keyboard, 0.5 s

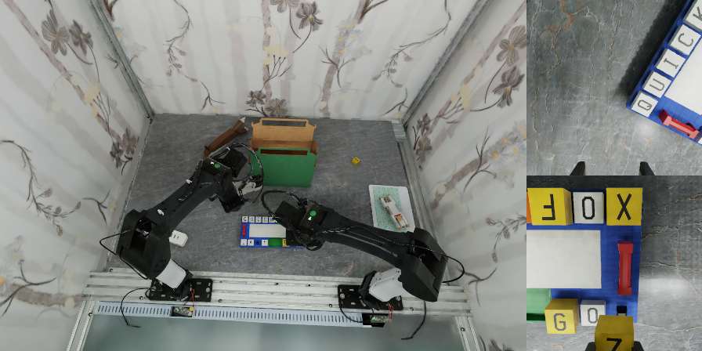R 120 889 276, -1 99 16, 100 1 -2, 21. L -95 856 385, 16 99 6, 44 -2 -90, 34. Camera 974, 0 86 50, 100 0 0

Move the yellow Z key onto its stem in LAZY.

R> a26 r9 x21 L> a54 w30 i1 q11
